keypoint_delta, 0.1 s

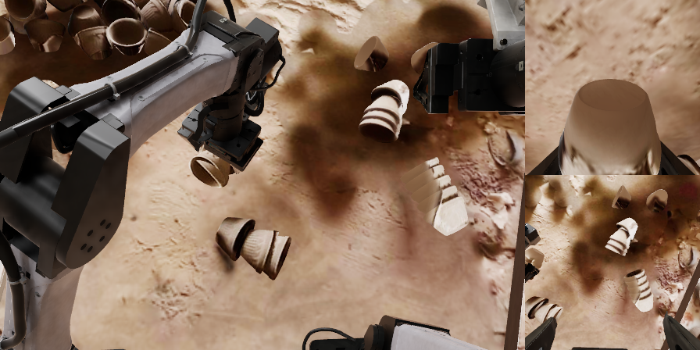R 249 379 278, -4 89 45, 100 1 5, 92. L -25 631 311, -4 100 -7, 86 0 -51, 70. Camera 681, 7 91 40, 100 -7 0

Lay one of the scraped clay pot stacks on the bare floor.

R500500500 L499508496512500488482499505
